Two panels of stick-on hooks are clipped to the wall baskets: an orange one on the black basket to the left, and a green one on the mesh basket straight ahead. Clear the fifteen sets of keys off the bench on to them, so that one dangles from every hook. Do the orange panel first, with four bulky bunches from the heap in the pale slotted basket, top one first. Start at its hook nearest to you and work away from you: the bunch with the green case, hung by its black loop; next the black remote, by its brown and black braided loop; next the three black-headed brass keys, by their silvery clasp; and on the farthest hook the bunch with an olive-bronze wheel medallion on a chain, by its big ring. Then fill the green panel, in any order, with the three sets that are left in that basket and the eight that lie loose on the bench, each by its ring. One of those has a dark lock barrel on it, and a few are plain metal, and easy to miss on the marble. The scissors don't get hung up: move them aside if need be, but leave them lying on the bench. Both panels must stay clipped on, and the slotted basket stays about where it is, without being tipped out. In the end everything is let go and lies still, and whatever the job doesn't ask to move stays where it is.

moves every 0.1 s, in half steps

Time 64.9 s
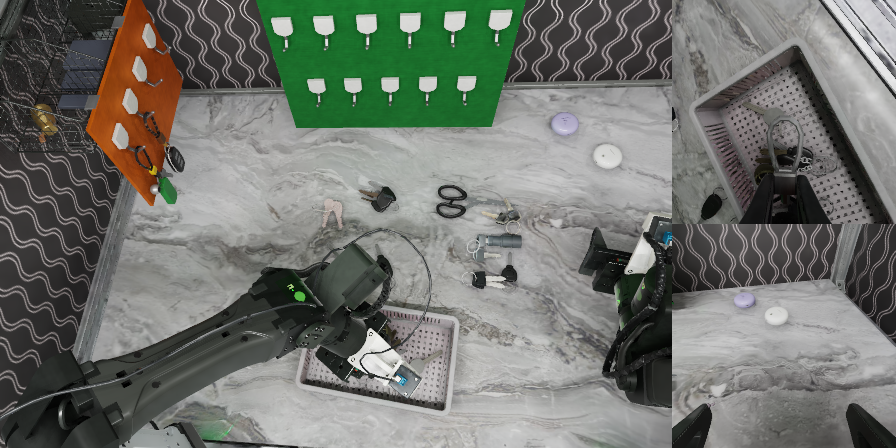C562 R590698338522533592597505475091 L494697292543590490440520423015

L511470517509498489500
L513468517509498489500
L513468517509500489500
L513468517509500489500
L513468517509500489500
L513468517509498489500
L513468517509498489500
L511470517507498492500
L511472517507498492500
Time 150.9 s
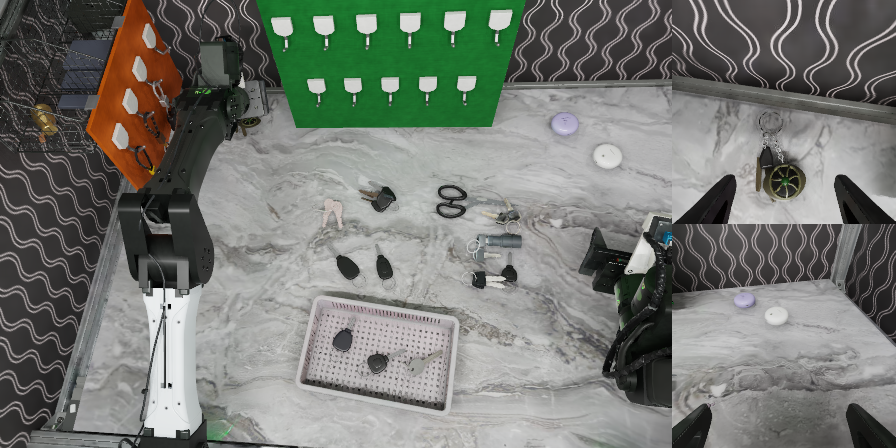C562 R590698338522533592597505475091 L428701423491573568599501511068

L500562496488502495500
L500556498490502495500
L500556498490502495500
L500558498490502495500
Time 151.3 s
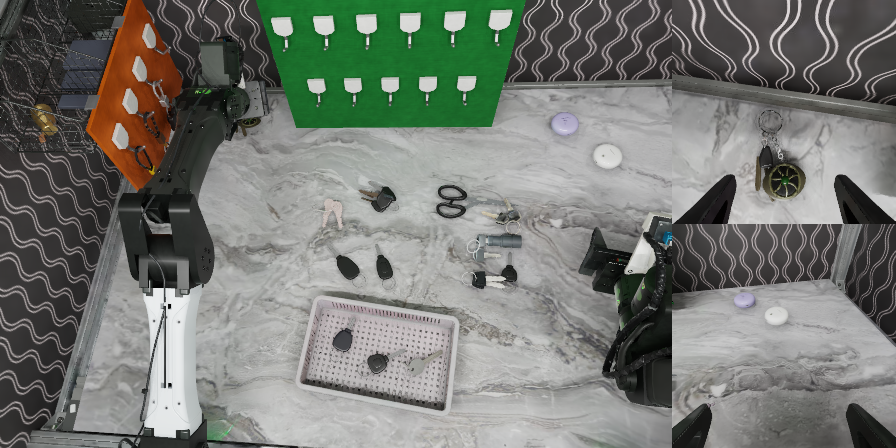C562 R590698338522533592597505475091 L428701423491573568599501511068

L500558498490502495500
L500558498490502495500
L500558498490502495500
L498554496490502497500
L496538496492500499500
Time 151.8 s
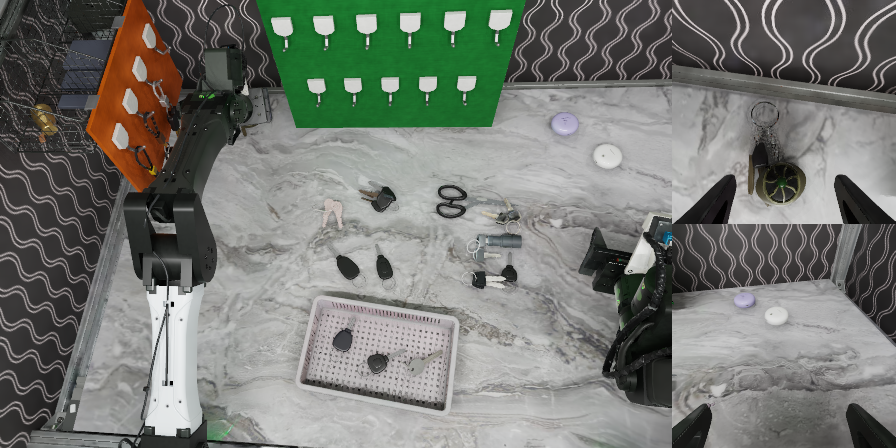C562 R590698338522533592597505475091 L428708422493576565599500510068

L496512498
L498494502
L498490504
L498490504
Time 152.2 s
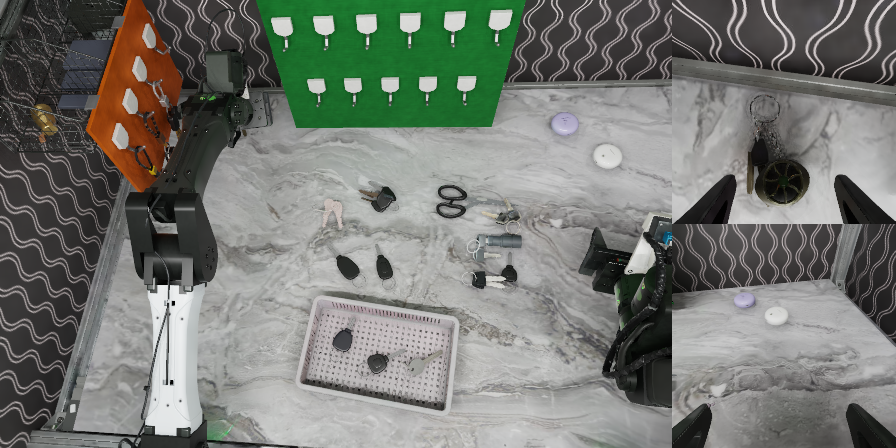C562 R590698338522533592597505475091 L428710422493577564599500510068

L498490504
L498494502
hold
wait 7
L498504502501492510495
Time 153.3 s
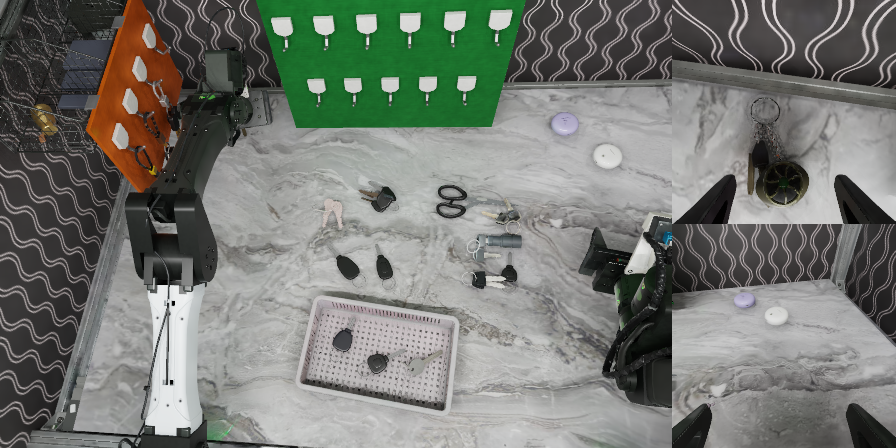C562 R590698338522533592597505475091 L428709422493576564599500510068

L496510502497482522495
L498510502498482524494
L500518498497486518494
L507528488493492510494
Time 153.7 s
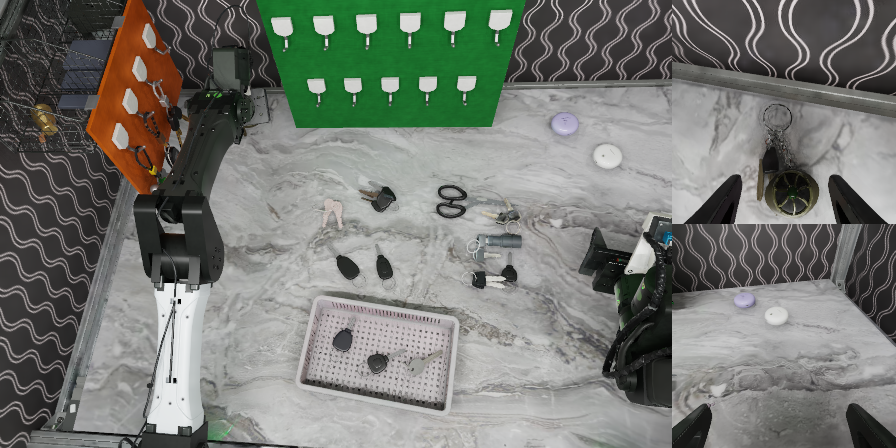C562 R590698338522533592597505475091 L426709424483575564598508516059

L503526490492494506500
L501532490492496504500
L503536490492496504500
L503530492494498504500
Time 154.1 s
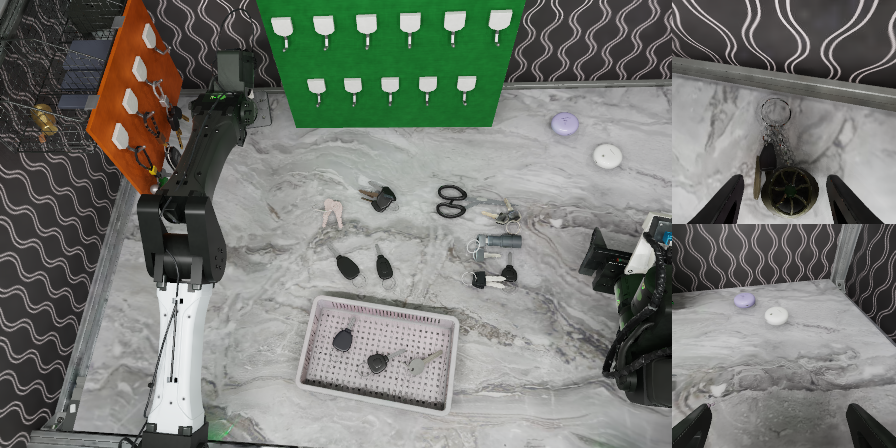C562 R590698338522533592597505475091 L427711423482576563598509517057

L505532492492498504500
L503536490492498504500
L505538490492498504500
L503530492494498504500
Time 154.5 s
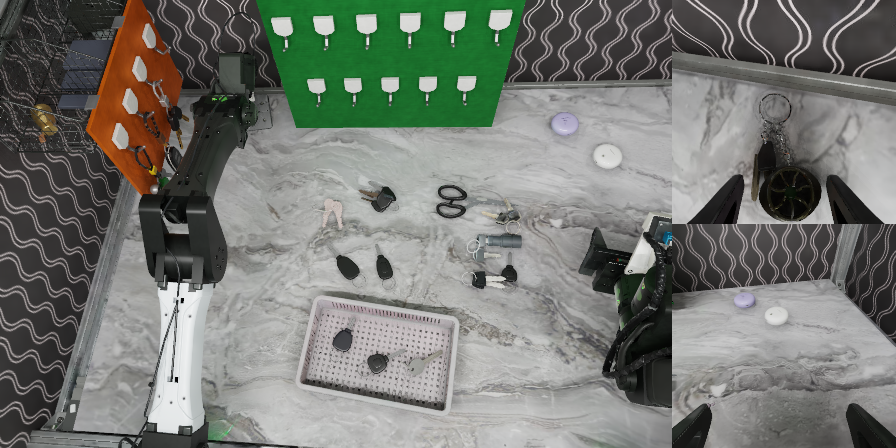C562 R590698338522533592597505475091 L426713423482576562598510517057

L505524492494498504500
L505524492494498504500
L505524492494498504500
L503524492494498504500
L503522492494498504500
L502518494
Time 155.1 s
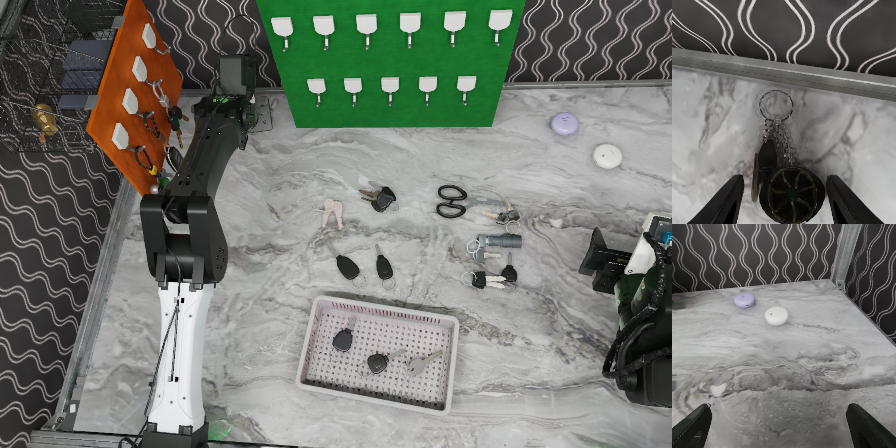C562 R590698338522533592597505475091 L426714423481577561598511517057

L502512494
L504508496
L504504498
L504504498
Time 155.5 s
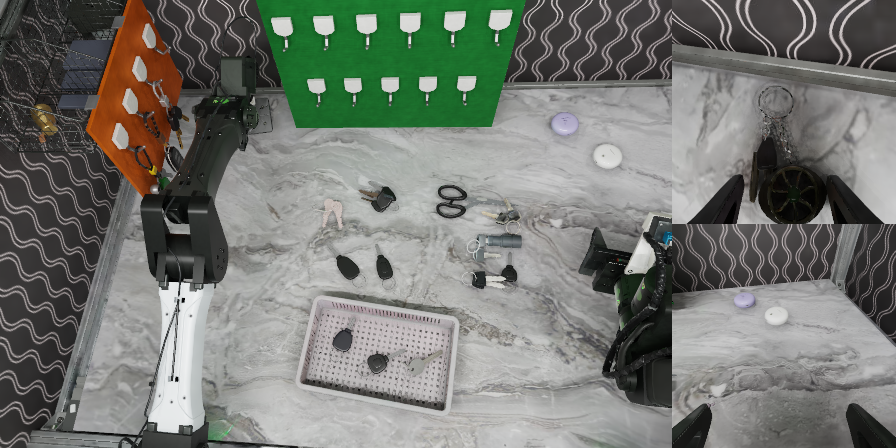C562 R590698338522533592597505475091 L426715422481577560598511517057

L504504498
L504504498
L504504498
L504504498
L504502498
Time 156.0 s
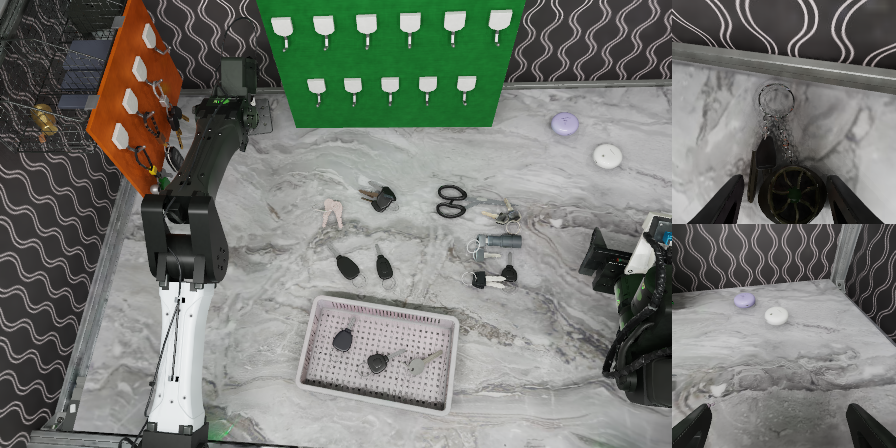C562 R590698338522533592597505475091 L426716422480578560598512517057

L504500500
L504500500
L504500500
L504500500
L504500500
L506500500
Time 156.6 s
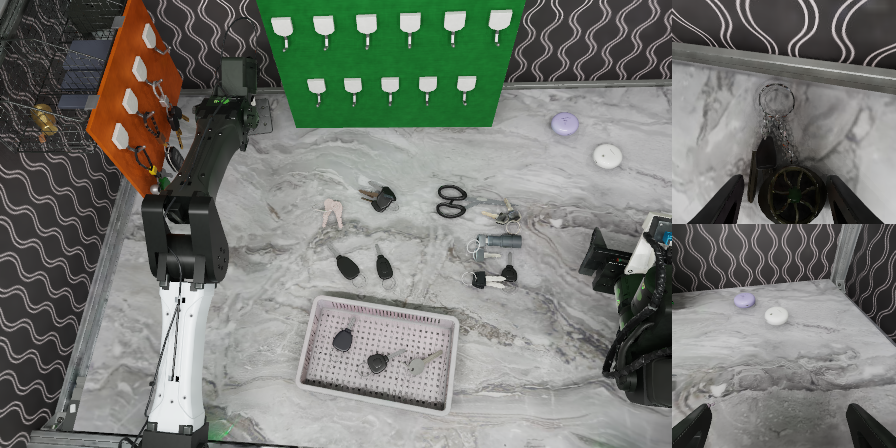C562 R590698338522533592597505475091 L426716422480578560598512518057

L504500500
L504500500
L504500500
L504500500
L504500500
L504500500
L504500500
L504500500
L504500500
L504500500
L504500500
L504500500
L504500500
L506506496
L508510494
L508510494
L506500496
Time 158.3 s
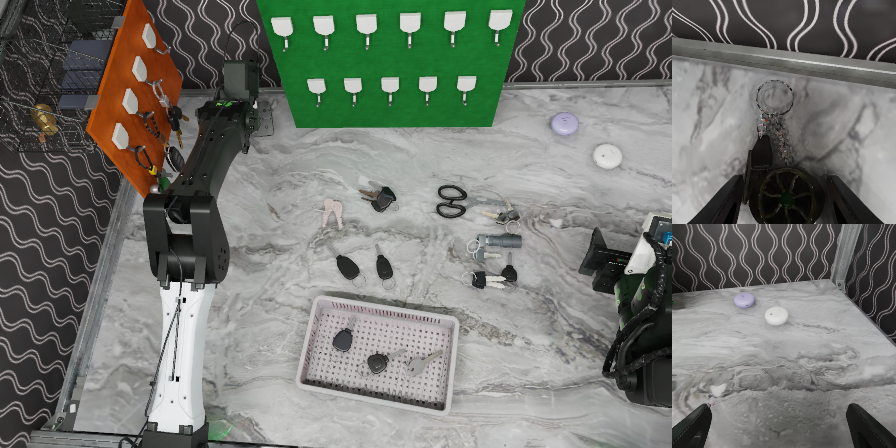C562 R590698338522533592597505475091 L426718422479578559598512518057

L500500500
L500500500
hold
hold
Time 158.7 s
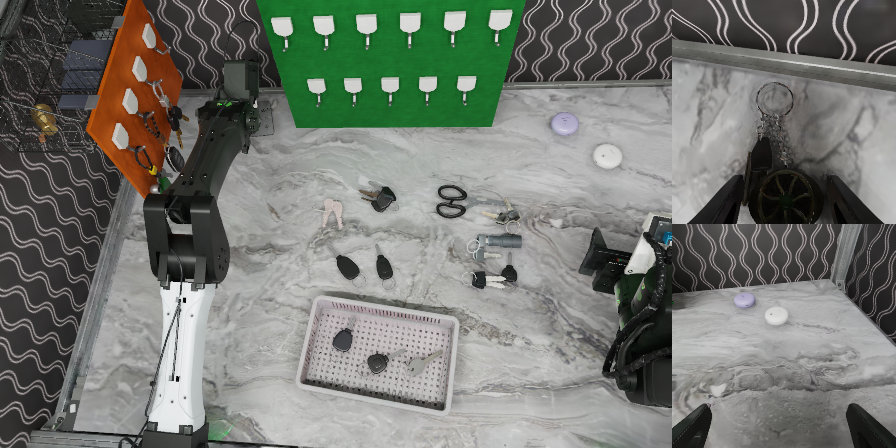C562 R590698338522533592597505475091 L426717422479577560598512518057

hold
hold
hold
hold
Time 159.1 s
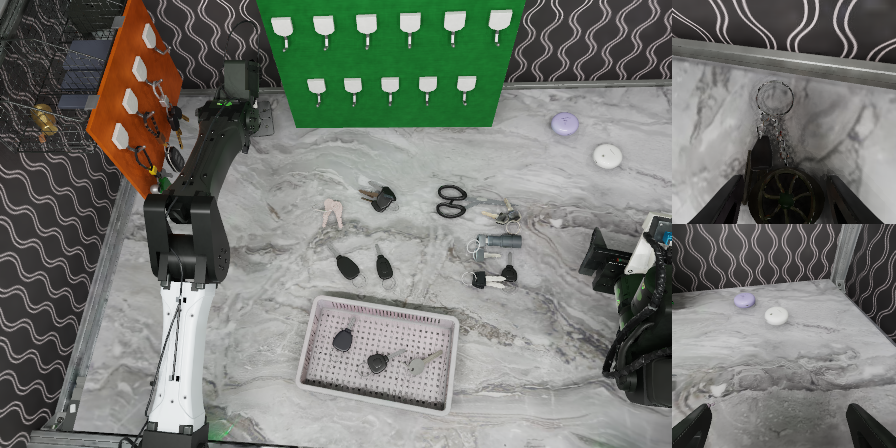C562 R590698338522533592597505475091 L426718422479578559598512518057

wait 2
L502500500502500500495
L500500500502500500495
L500500500502500500494
L500500500502500500494
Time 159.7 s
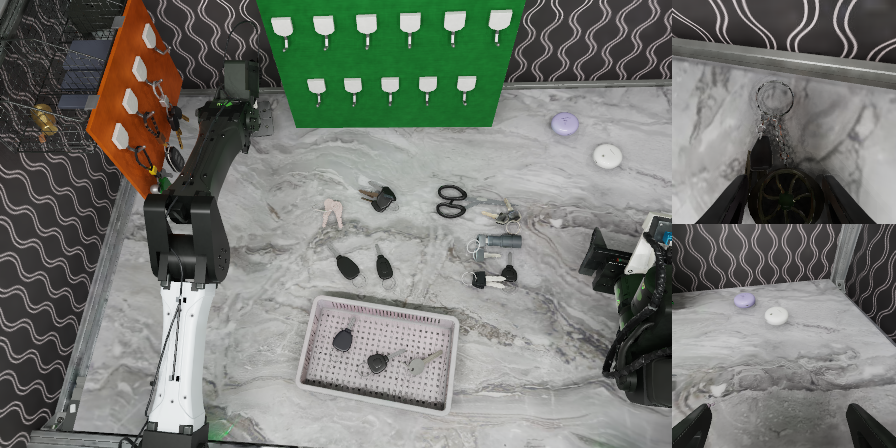C562 R590698338522533592597505475091 L426718422479578560598512518050

L500500500500500500494
L500498500502500500494
L500498500502500500494
L500498500500500500495
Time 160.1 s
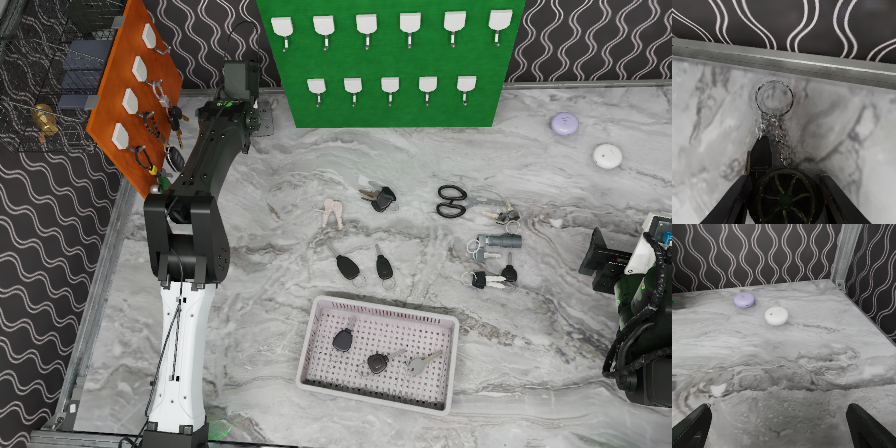C562 R590698338522533592597505475091 L426718422479578560598512518047

L500498500500500500507
L502464504508500500500
L503430510514500499500
L503406512518500499500
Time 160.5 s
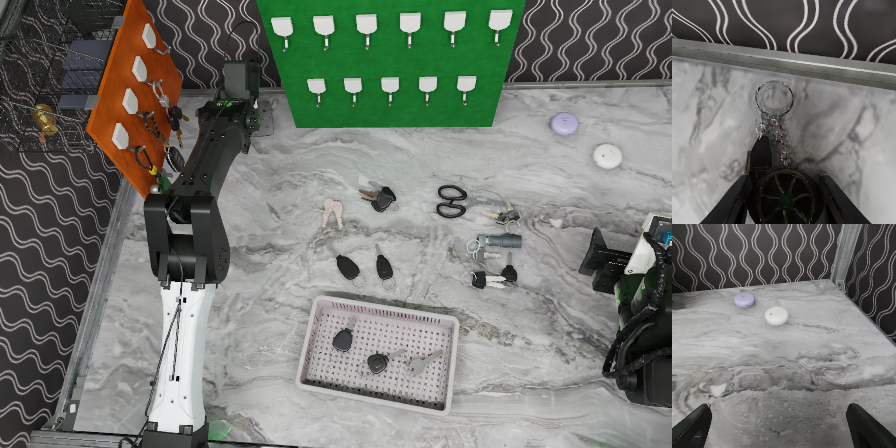C562 R590698338522533592597505475091 L426718422479577560598512518047

L503384512520500499500
L503384512520500499500
L503394512518500499500
L503408510516500499500
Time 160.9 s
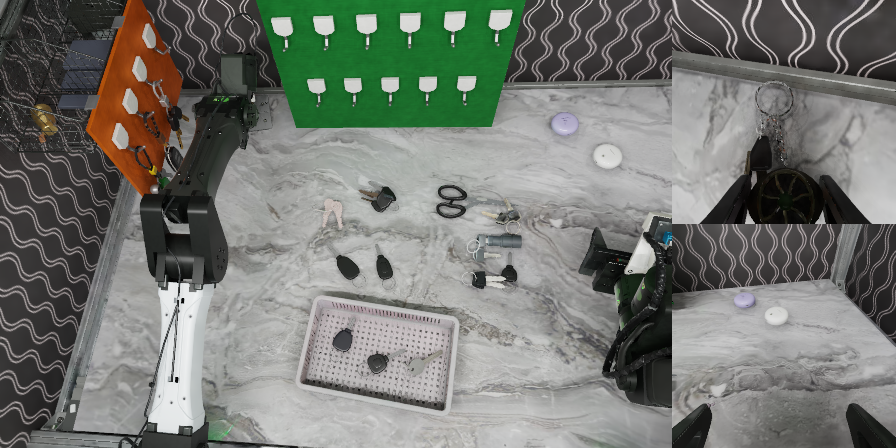C562 R590698338522533592597505475091 L426713423479576562598512518047

L502422508514500499500
L502424508514500499500
L502424508514500499500
L502424508514500499500
L502424508514500499500
L502424508514500499500
L502424508514500499500
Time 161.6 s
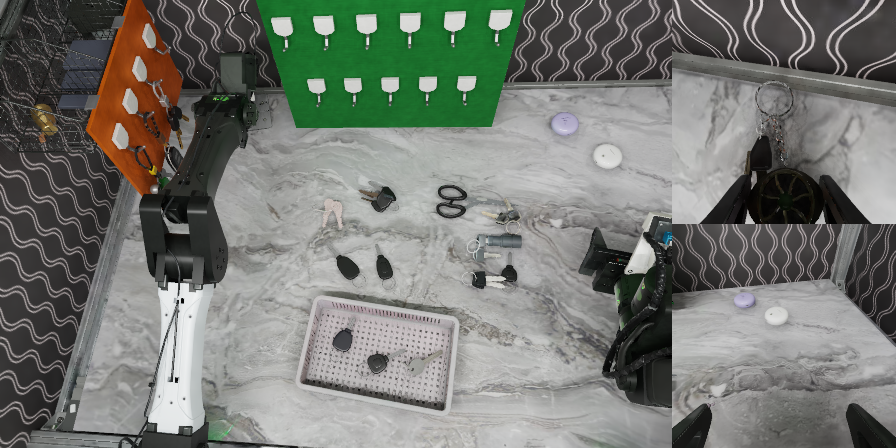C562 R590698338522533592597505475091 L426712423479576562598512518047

L502430508514500499500
L502444506512500499500
L502472504506500500500
L500500502
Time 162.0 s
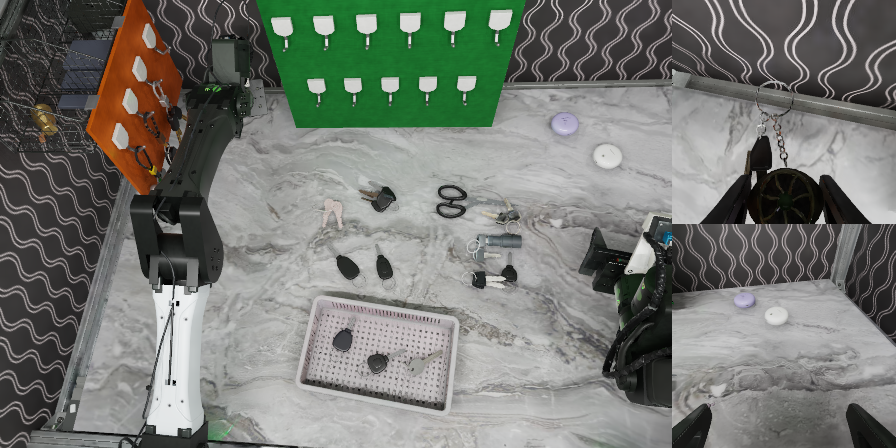C562 R590698338522533592597505475091 L426701424480572567598510519047

L500514500
L500512500
L500514500
L500514500
L500514500
L500514500
L500514500
L500514500
L500512500
L500512500
L500512500
L510502463
L517488427
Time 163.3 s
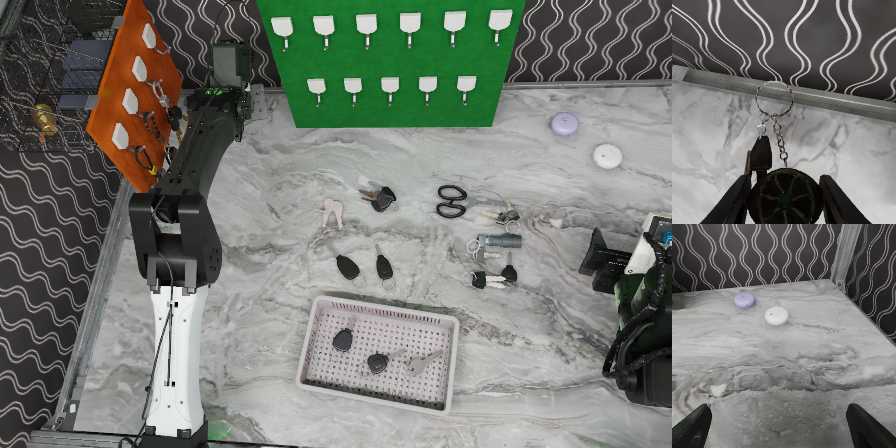C562 R590698338522533592597505475091 L426705419480575563598511518047

L524464406508500503500
L530418428526500504500
L526390466551500513500
L517390487565498522500
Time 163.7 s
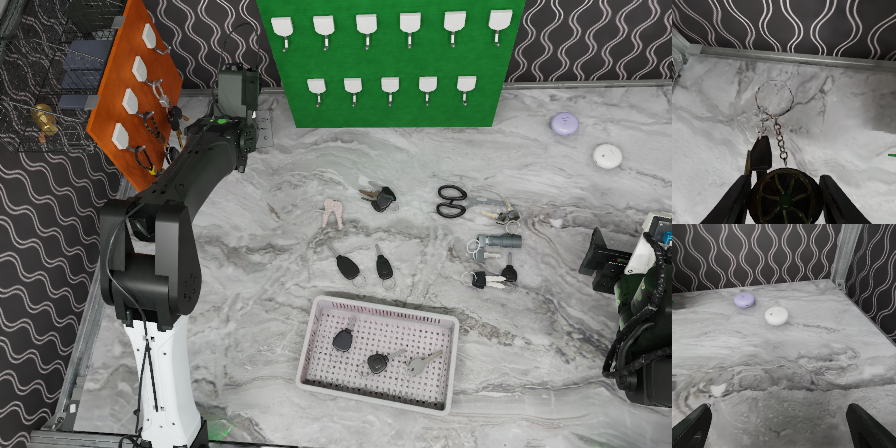C562 R590698338522533592597505475091 L431699404479572566598514517047

L508396501574494531500
L502398508579490539500
L501386510585484539500
L498372506588478537500
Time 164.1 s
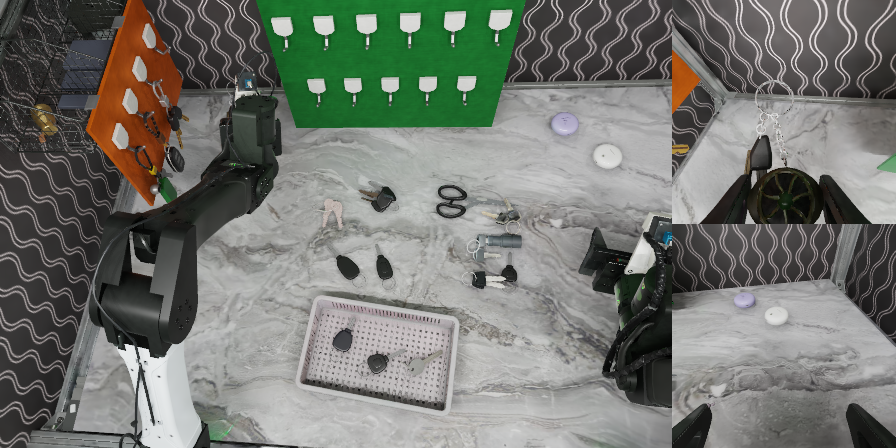C562 R590698338522533592597505475091 L434687401467540585594526524047

L496360498592470530500
L495356490594464524500
L495372480589454512500
L496406472580450505500
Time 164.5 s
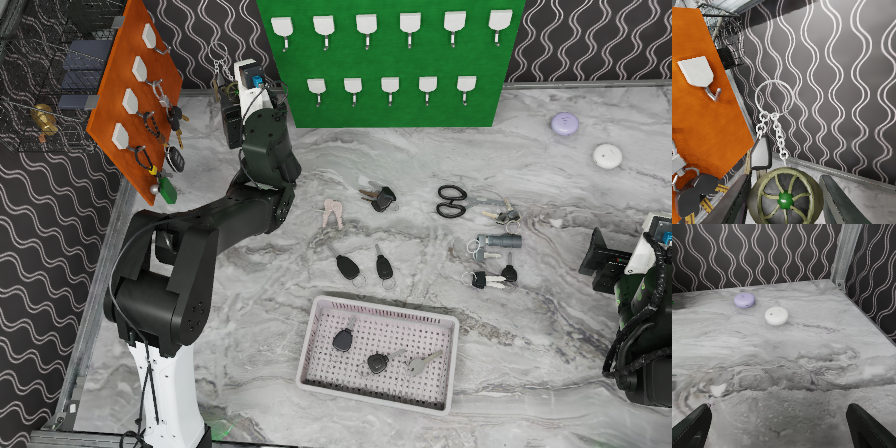C562 R590698338522533592597505475091 L435667400454500589587522545047

L489446483564452498500
L482460493556456493500
L461484516538470492500
L452510539520482497500
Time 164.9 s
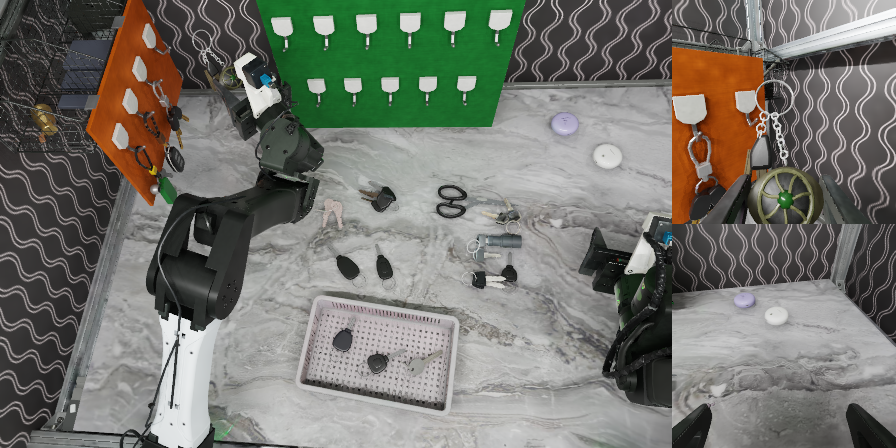C562 R590698338522533592597505475091 L434656400434476572574500567047

L447538549504492502500
L445558554496496504500
L455570543492502506500
L470572536490506507500
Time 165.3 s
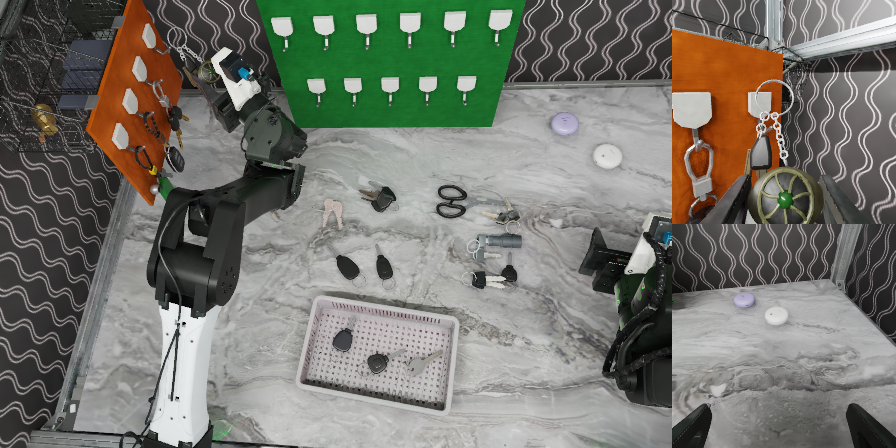C562 R590698338522533592597505475091 L425658404429474566569495572047

L488562531491510509500
L500554526491510509500
L506552526491510509500
L505552524489510509500
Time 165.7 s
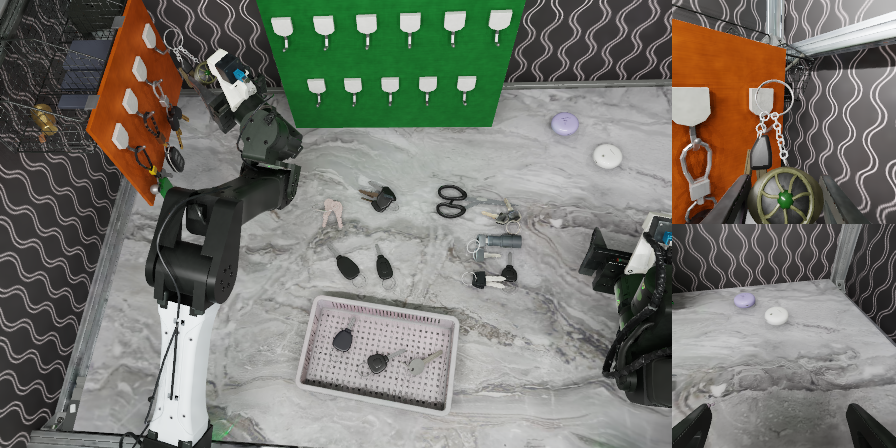C562 R590698338522533592597505475091 L423659404429474566569495572047

L505552524489508509500
L505552524490508507500
L505552524488508507500
L505552524488508507500
L505550522489508509500
L505550522489508509500
L505550522489508509500
L503550522489508509500
L503550522489508509500
L505550522489508509500
L505550522489508509500
L505550522489508509500
L505550522489508509500
L503550522489508509500
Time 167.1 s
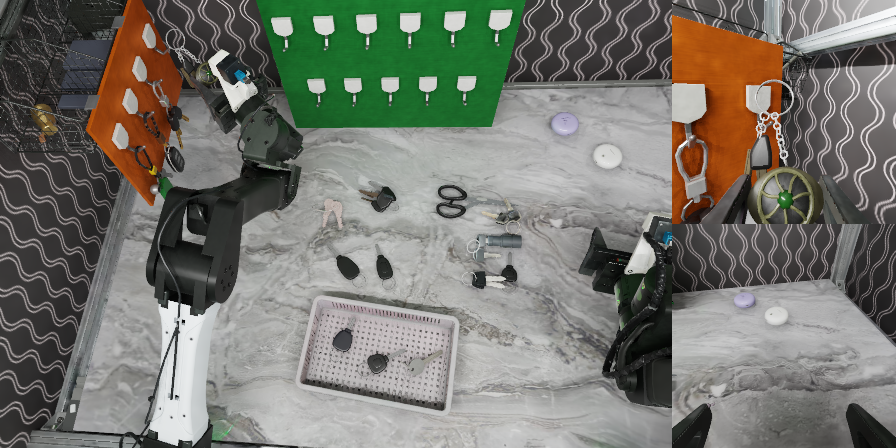C562 R590698338522533592597505475091 L424659405430474567570495571047

L503546520490506507500
L501530514492504504500
L499516508
L498508506
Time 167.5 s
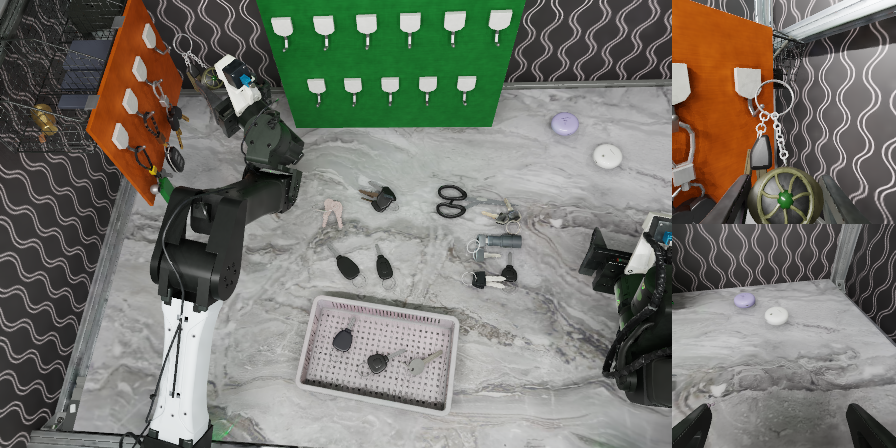C562 R590698338522533592597505475091 L424664406432475569571500570047

L498508506
L498508506
L498510506
L498508506
L498508506
L498508506
L498508506
L498508506
L498508504
L498508504
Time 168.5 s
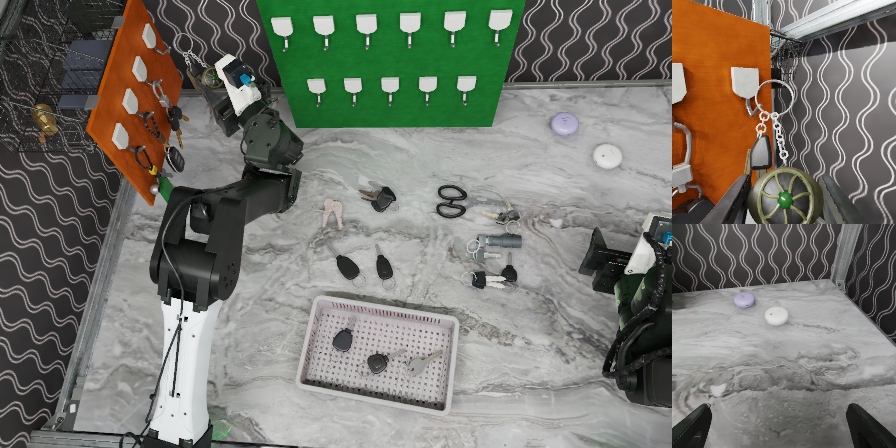C562 R590698338522533592597505475091 L424664407433475570572500570047

L498506502
L500506502
L500506502
L500506502
L494508504
L488508507502498500500
L486508507
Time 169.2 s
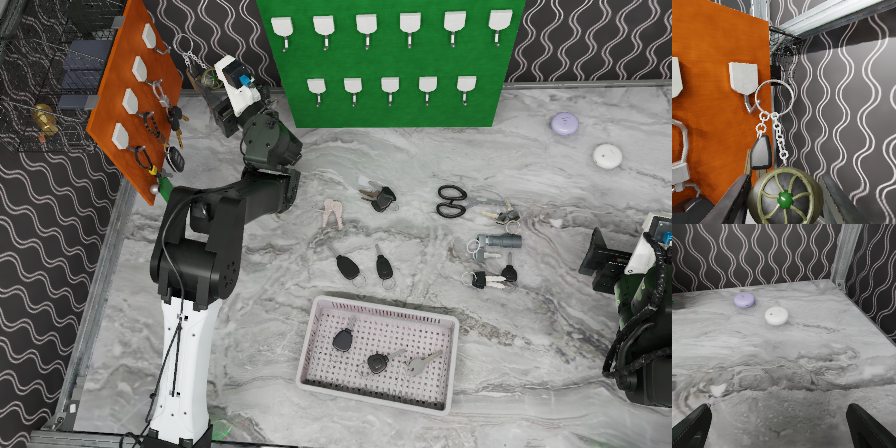C562 R590698338522533592597505475091 L423666407433475570572501570047

L484504507
L486498507504496500500
L490492507
L494492504
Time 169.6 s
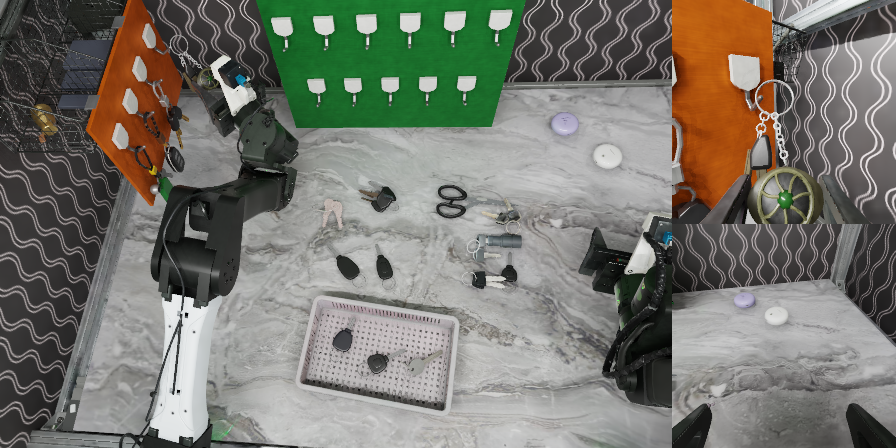C562 R590698338522533592597505475091 L421667409432475569571501571047

L496496500
L498496498
L500496498
L500496498
L500496498
L498496498
L498496498
L498496500
L498496500
L500496500
L498496498
L498494498
L500494498
L498494498
L498494498
L498494498
L498494498
L498494498
L500494498
L498494498
L500496498
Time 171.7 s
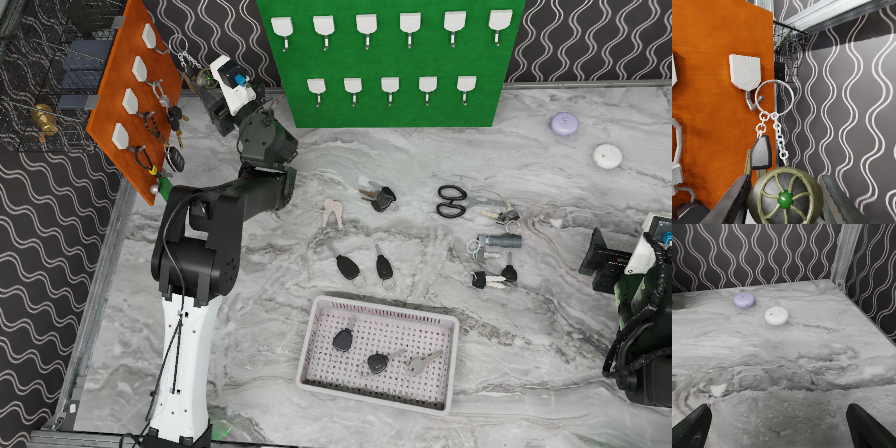C562 R590698338522533592597505475091 L421666409432474568571500571047

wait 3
L494498498
L488498499
L482498499500496500500
L482498499
L484500499
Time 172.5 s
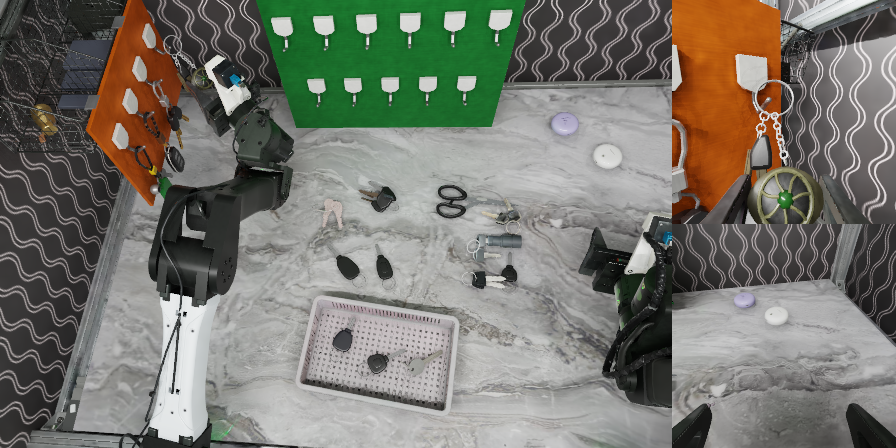C562 R590698338522533592597505475091 L418666409430474567569500572047

L486502499500496500500
L484504499
L488504499
L490510499496498500500
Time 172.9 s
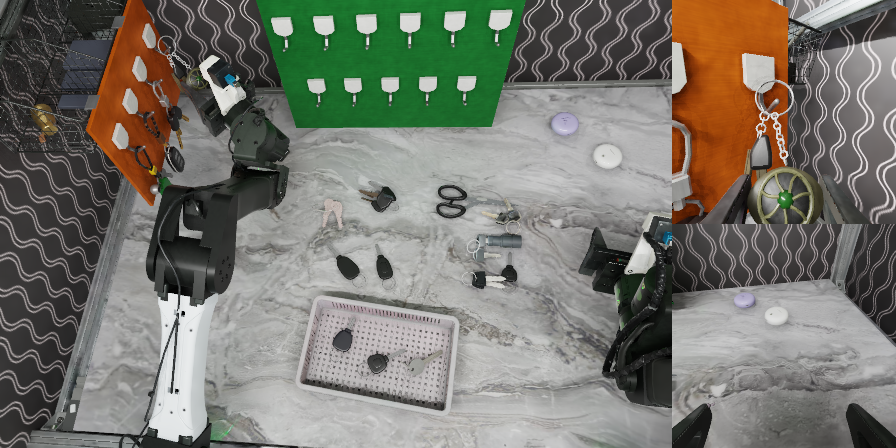C562 R590698338522533592597505475091 L416666409430474566568500573047

L494516500
L496518500
L496524498494498500500
L494528498492498500500
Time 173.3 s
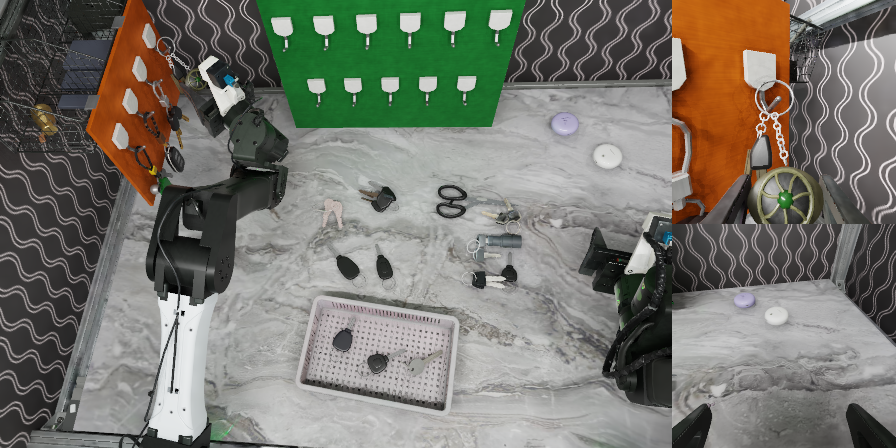C562 R590698338522533592597505475091 L416667409429474566568500573047

L494528498492498500500
L494524498492498500500
L496524498492500500500
L496522498492500500500
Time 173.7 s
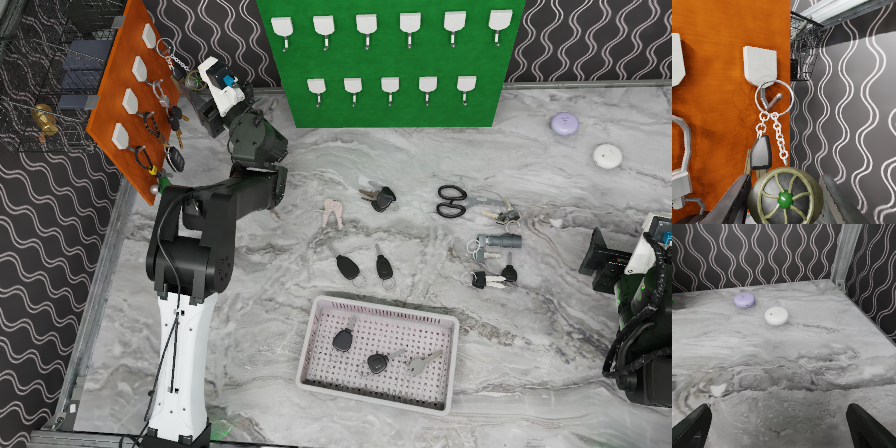C562 R590698338522533592597505475091 L415667409429474566568500573047

L498522498492500500500
L498520498494500500500
L498520498494500500500
L498520498494500500500
L498520498494500500500
L498520498494500500500
L498518498
L500512500
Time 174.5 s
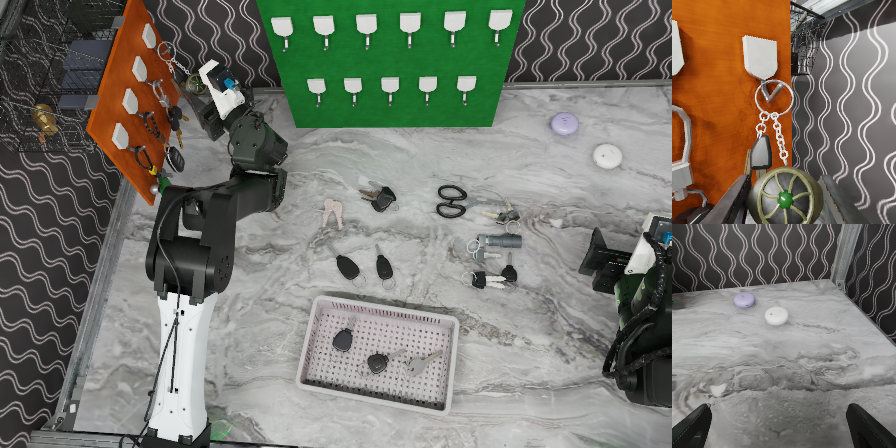C562 R590698338522533592597505475091 L415669408429475566568502573047

L500508500
L500506500
L500506500
L500506500
L500506500
L500504500
hold
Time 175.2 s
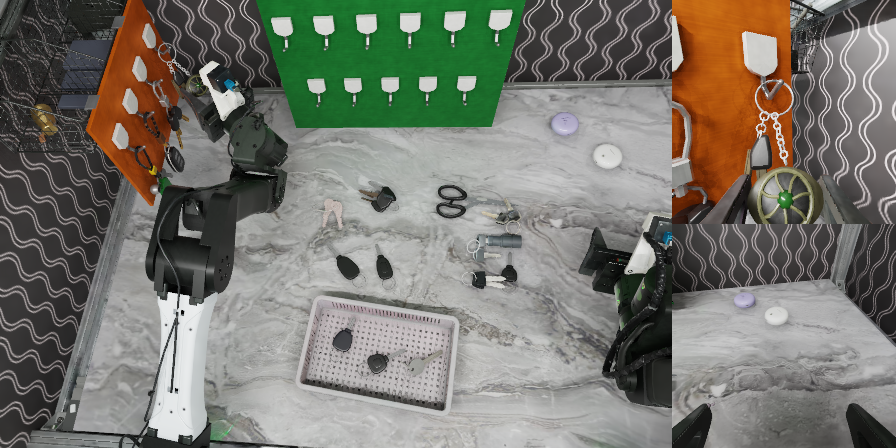C562 R590698338522533592597505475091 L415670408429476566568503573047

hold
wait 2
L500500502498500500514
L500500502500500500510
L500500500500500500505
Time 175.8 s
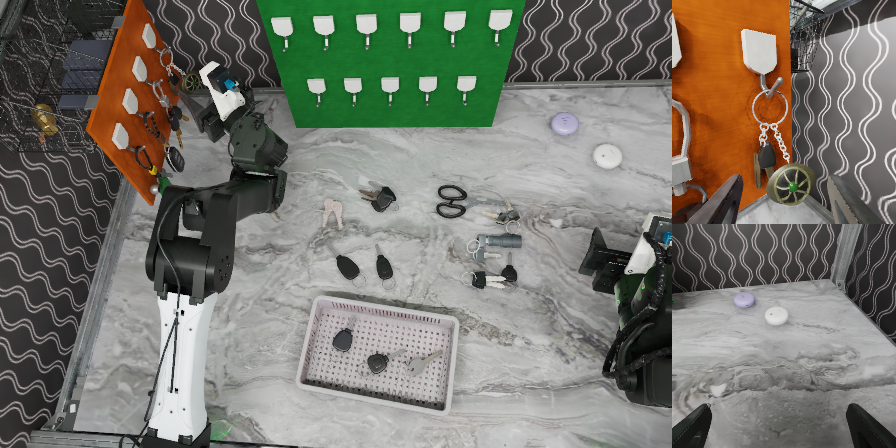C562 R590698338522533592597505475091 L415670408429476566568503573058

hold
hold
hold
hold
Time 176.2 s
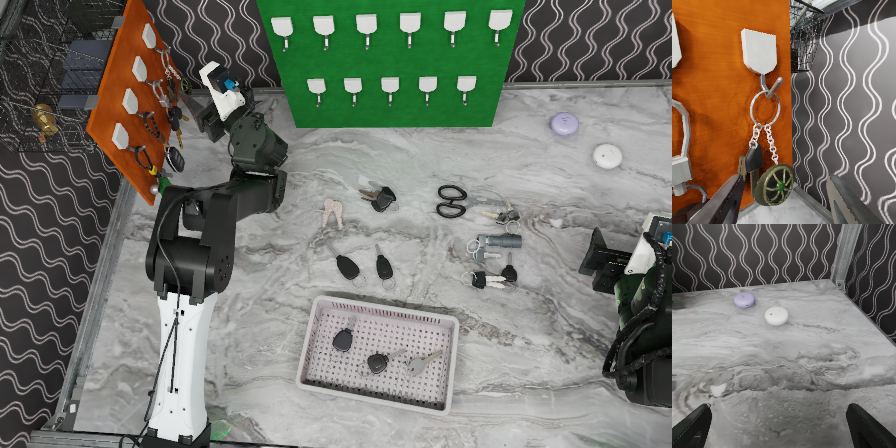C562 R590698338522533592597505475091 L415670408429476566568503573057

hold
hold
hold
hold
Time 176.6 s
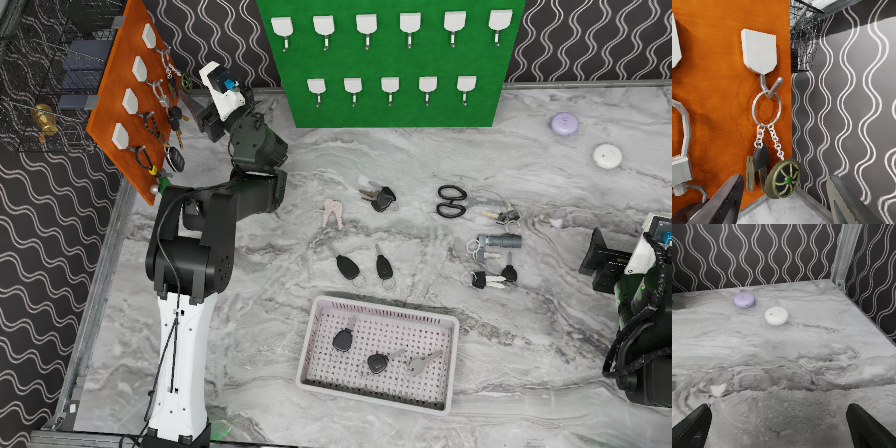C562 R590698338522533592597505475091 L415670408429476566568503573057

L521492487
L542484471
L552476437
L556454408
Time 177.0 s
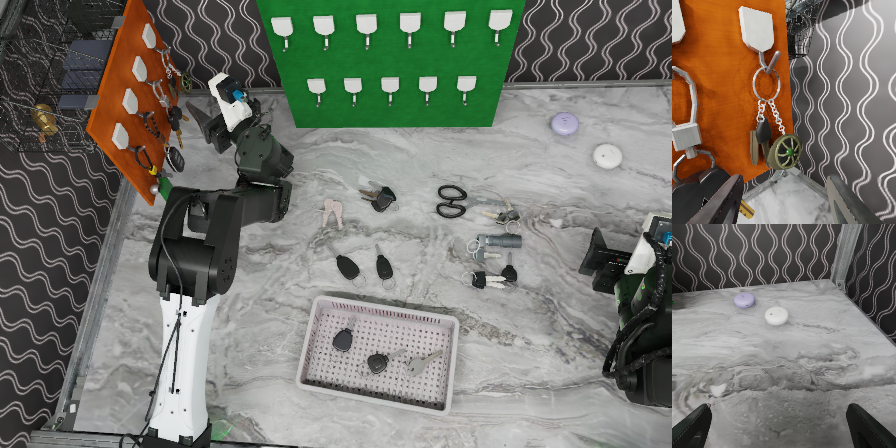C562 R590698338522533592597505475091 L417675406429479568568507573057

L556432396502502506500
L546410401503504510500
L539416419489510523500
L540438437474514534500
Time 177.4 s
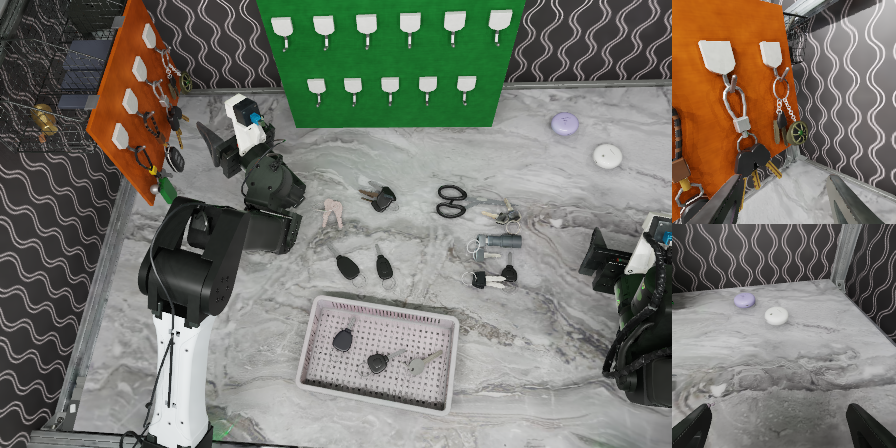C562 R590698338522533592597505475091 L425672390434481573570521568057

L547456453461520543500
L556466464453526549500
L564472468449530551500
L564478470447534553500
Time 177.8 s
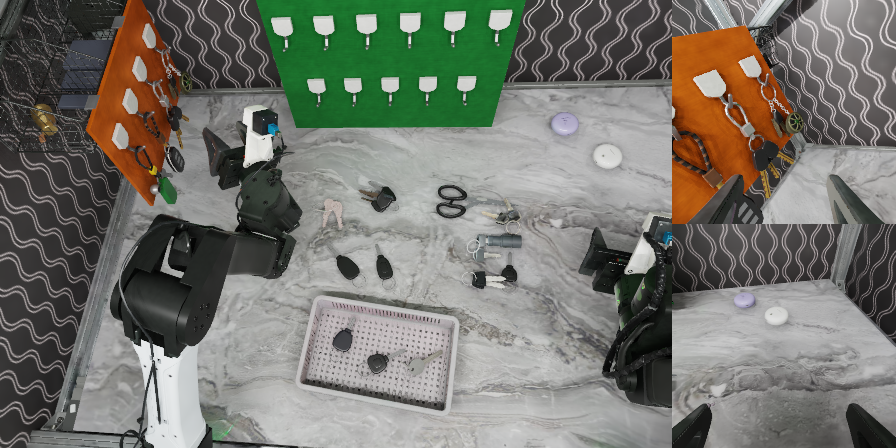C562 R590698338522533592597505475091 L431671383447488584569552551057

L564484468445536556500
L564492468445538556500
L564496466445538556500
L566502466445540554500
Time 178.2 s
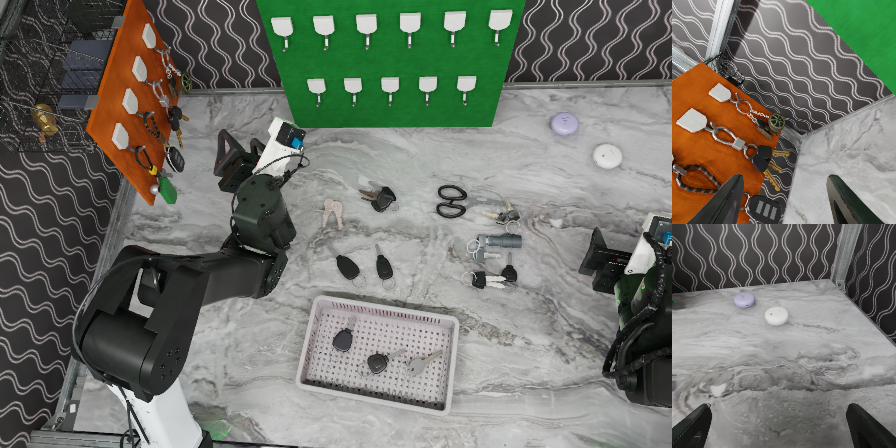C562 R590698338522533592597505475091 L438671379463500593560576524057

L564506462443542554500
L562510458443544554500
L559516454443546552500
L561522452443548552500
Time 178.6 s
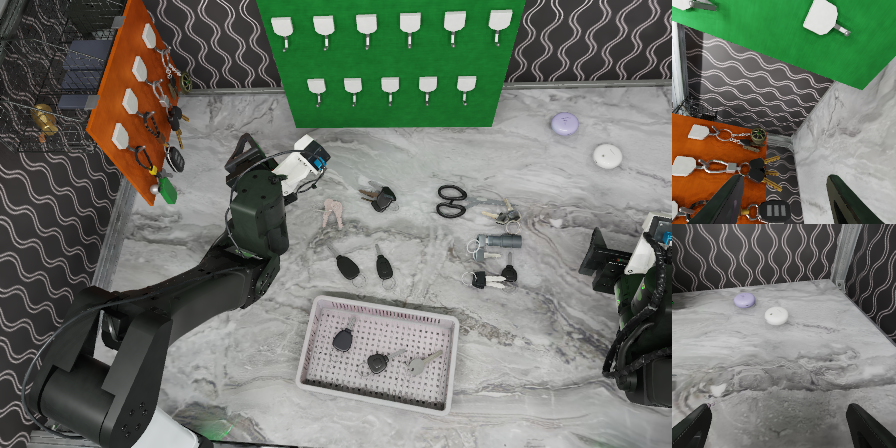C562 R590698338522533592597505475091 L447674372483523596537591485057

L561526450443552550500
L563518452445554548500
L563506452449556543500
L563500450450558539500
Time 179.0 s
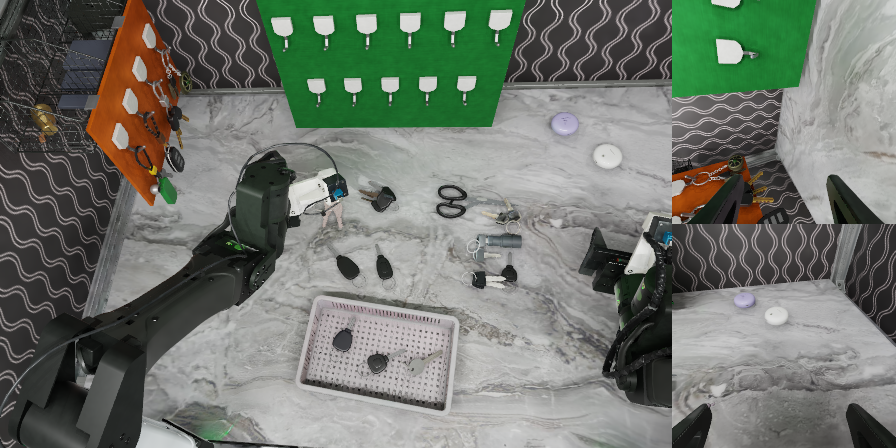C562 R590698338522533592597505475091 L455681366498550587509587451057

L563504446450560537495
L563506442450562535495
L562510438450564531494
L562516436448566529494
